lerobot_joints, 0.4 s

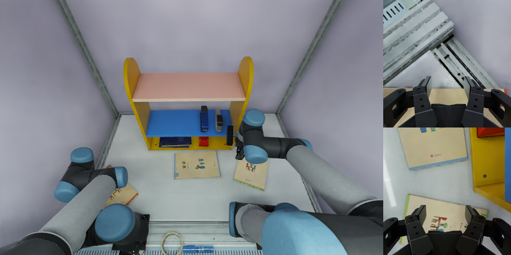R joints -185 -108 140 -129 -89 -87, 336 -197 143, 11 0 -99, 98 -14 11, 62. L joints -173 -114 155 -116 -74 -134, 127 527 59, -29 24 -93, 65 76 0, 50. Camera -133 32 898, 64 1 -77, 0 -100 -1
{"right_j1.pos": -185.1, "right_j2.pos": -107.8, "right_j3.pos": 140.4, "right_j4.pos": -128.5, "right_j5.pos": -89.4, "right_j6.pos": -86.9, "right_grip.pos": 73, "left_j1.pos": -172.5, "left_j2.pos": -113.6, "left_j3.pos": 155.3, "left_j4.pos": -116.3, "left_j5.pos": -73.8, "left_j6.pos": -134.3, "left_grip.pos": 59}

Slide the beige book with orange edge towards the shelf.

{"right_j1.pos": -185.1, "right_j2.pos": -107.8, "right_j3.pos": 140.4, "right_j4.pos": -128.5, "right_j5.pos": -89.4, "right_j6.pos": -86.9, "right_grip.pos": 73, "left_j1.pos": -172.0, "left_j2.pos": -108.8, "left_j3.pos": 157.1, "left_j4.pos": -123.2, "left_j5.pos": -73.6, "left_j6.pos": -133.8, "left_grip.pos": 59}
